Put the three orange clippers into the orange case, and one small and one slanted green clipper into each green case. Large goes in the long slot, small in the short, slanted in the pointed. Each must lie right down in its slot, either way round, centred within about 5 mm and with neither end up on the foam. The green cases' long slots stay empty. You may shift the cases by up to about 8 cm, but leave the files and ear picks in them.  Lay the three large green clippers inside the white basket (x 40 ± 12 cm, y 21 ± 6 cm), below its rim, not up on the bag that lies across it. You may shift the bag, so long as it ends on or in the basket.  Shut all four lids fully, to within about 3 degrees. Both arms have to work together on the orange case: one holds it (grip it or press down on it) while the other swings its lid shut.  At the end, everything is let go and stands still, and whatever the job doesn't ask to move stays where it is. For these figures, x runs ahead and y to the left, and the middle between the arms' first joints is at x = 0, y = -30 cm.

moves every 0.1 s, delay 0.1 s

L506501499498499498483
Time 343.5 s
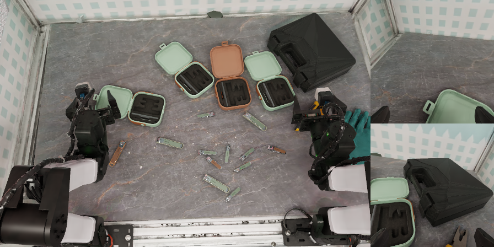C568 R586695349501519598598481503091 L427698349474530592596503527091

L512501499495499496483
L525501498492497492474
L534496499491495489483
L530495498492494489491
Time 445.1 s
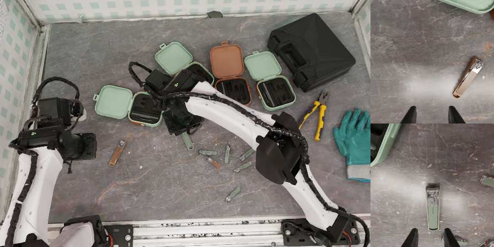C568 R494709327499600498591501540028 L429699310499597524600500506035

R518465497503502502500 L526498512498488500500
R526465497505503503500 L529499513497488500500
R534465496506504503500 L537499516496489500500
R525470501506504504500 L528499513497490500500
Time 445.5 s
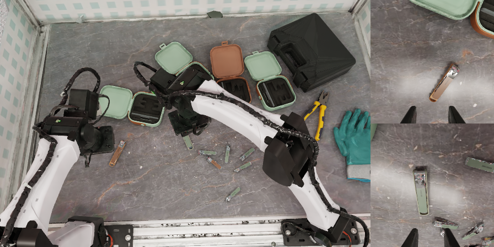C568 R500704324502600497592499539028 L439700313498598520599500512035

R525478502507503505500 L527499511497489500500
R530487501506503504500 L530499512497489500500
R539490497506503503500 L538500514496490500500
R528486502507502505500 L530501511497492500500
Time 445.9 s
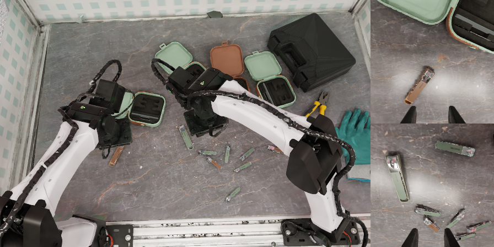C568 R509701324502600500593499536028 L448700317498599517599499517035

R526484503508502506500 L528501510496491500500
R527486503508501506500 L531501510496491500500
R536490499508501504500 L539501513495491500500
R528489501507501504500 L531502509496493501500
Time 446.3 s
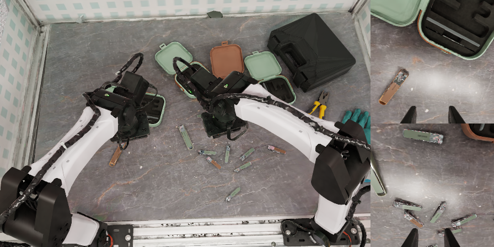C568 R521700322501600503595498530028 L461700321498599513597499523035

R527488502508500504500 L530503508496492501500
R528489502508500505500 L532504507495492501500
R537492498507501504500 L539505510494491500500
R529490500507500503500 L531506506495493500500
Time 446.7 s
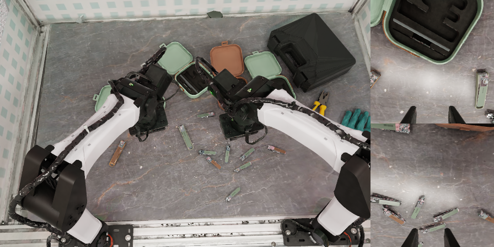C568 R530700322500600506596499528028 L470701325498599510596499527035

R528490501507500503500 L529510505494493500500
R531492500507500503500 L531514504493492500500
R540494497507501503500 L537517508493492500500
R543492496508501503500 L533522504493493500500
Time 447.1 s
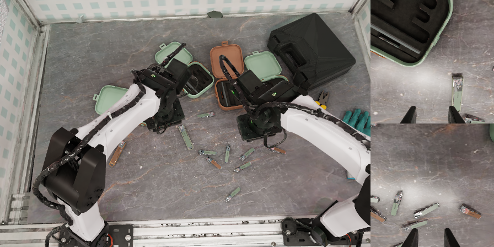C568 R543699321499600509597499523028 L483703330499600507594499533035

R542491497509500503500 L524524500493494501500
R540493498508499503500 L517524499494494501500
R541494498508499502500 L511522500496495501500
R540495497507499502500 L507522501497497500500
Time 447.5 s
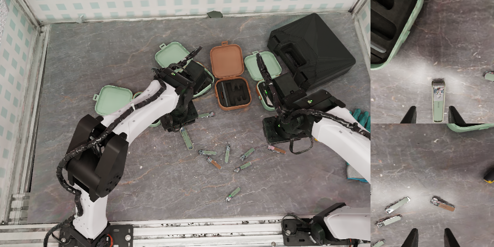C568 R559698319498599514598499517028 L490710331499600501593501537035

R539495496507498503500 L506521501
R538495496507498503500 L504520500
R537496496507498503500 L502520497
R536496496507497503500 L501518497
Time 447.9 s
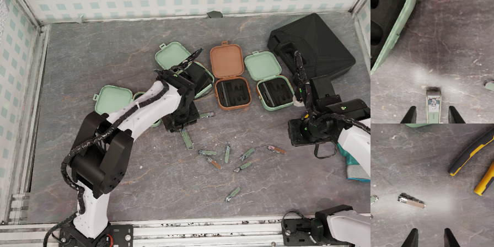C568 R572698319500598518599498512028 L491713332500600501592499538035

R536497496508497503500 L501514497
R536497496508496503500 L501512497
R535496496508495503500 L501511497498499502500
R532496498508495503500 L500511496497499502500
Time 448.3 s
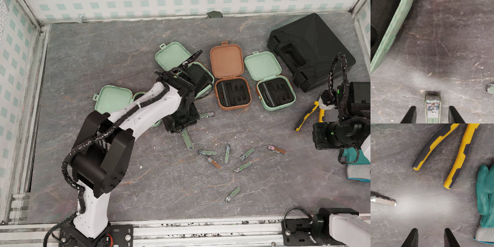C568 R589698316500598522600499505028 L492715332501600502592499538035

R526496499508494502500 L500511496497499502500
R519497500508494502500 L500510496498500502500
R514496501508494502500 L500505497
R510496502508494502500 L501501498
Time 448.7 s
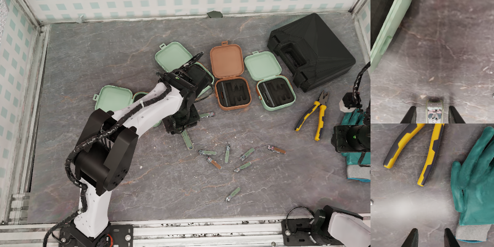C568 R600698315499597525600500503028 L491718331499600499592501539035

R508496503508495502500
R505497503507495502500
R504498503507496501500
R503499504507496501500
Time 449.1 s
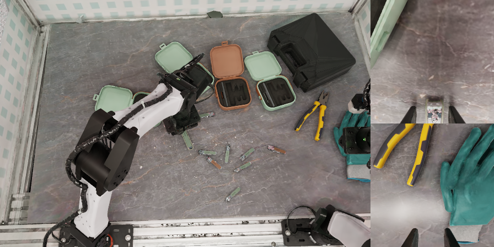C568 R605698315498596527600501503028 L492718331499600499592501539035

R503500503507497501500
R503498504506497502500
R500499504506497501500
R498499505506496501500
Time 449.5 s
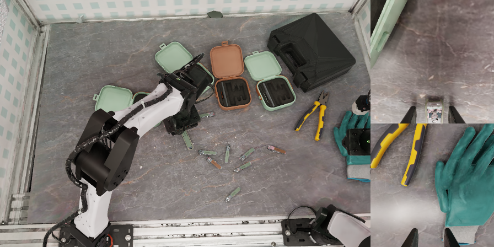C568 R607698314498596529600501503028 L492718331499600499592501539035

R496499505505496501500
R496499504505497502500
R496498504505497502500
R496498504505497502500
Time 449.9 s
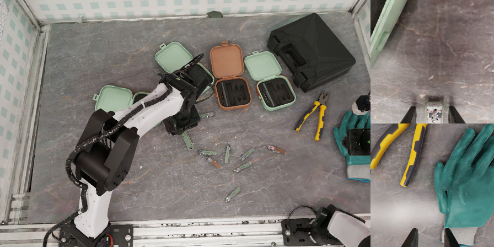C568 R607699314498596529600501503028 L492718331499600499592501539035

R496498504504497501500
R497498503504498501500
R498497503503499500500
R499497502
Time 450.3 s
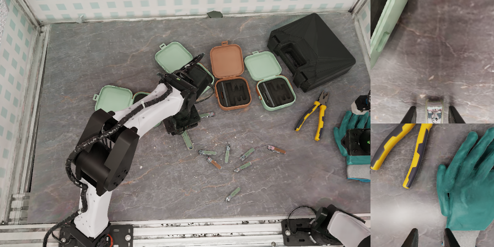C568 R606699315496595531600502505028 L492718331499600499592501539035

R500498501
hold
hold
hold
L499499501500499500474
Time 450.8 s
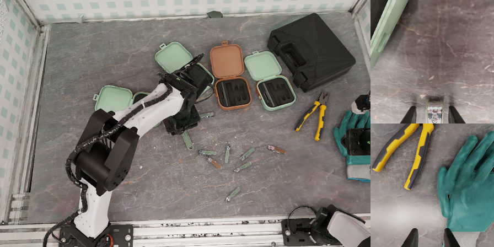C568 R606698315496594533600502506028 L492718331499600499592501539035

L498499501500499500474
L498499501500499500486
L499499501500499500492
L499499500500500500492
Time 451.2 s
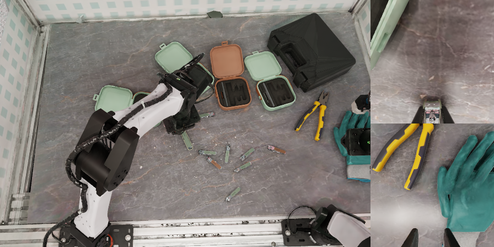C568 R606698315496594533600502506028 L492718331499600499592501539017

L499499500500500500492
L500494501
L500490501
L501477501
L502464503
L500451504
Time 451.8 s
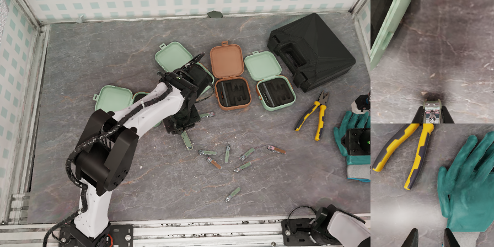C568 R606698315496594533600502506028 L492716331498600499592502539017

L497445502501500499490
L489443503503500499490
L483442506505501499490
L476444514509501498490
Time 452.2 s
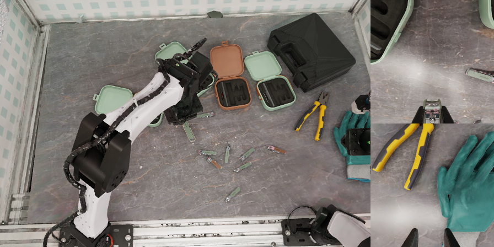C568 R606698315496594533600502506028 L493705333500600501592500539017

L473447520512502498490
L471450523514503499490
L471449525516504499490
L471448524517504499490
